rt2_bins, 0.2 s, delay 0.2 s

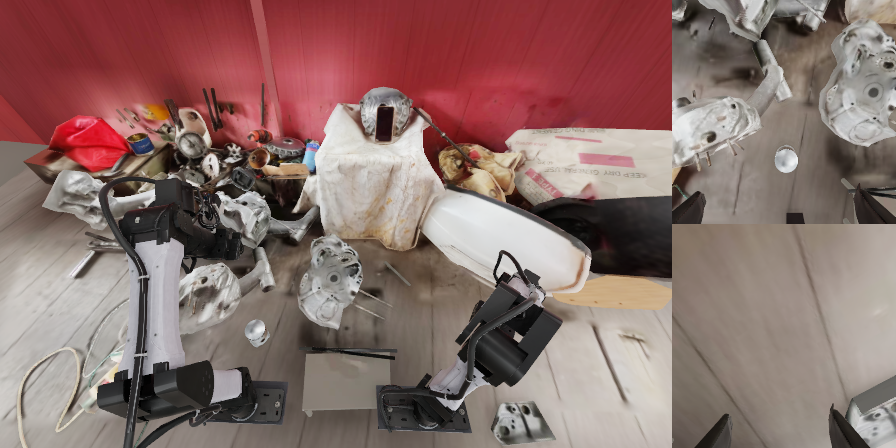R 200 -434 137, 3 -5 -100, -52 -85 2, 57. L 271 276 417, 48 -1 -88, 0 -100 1, 92. Camera -124 -36 943, 68 5 -74, 4 -100 -3

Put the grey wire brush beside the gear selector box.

0 163 152 124 127 128 163 99 128 128 128 128 128 128 0
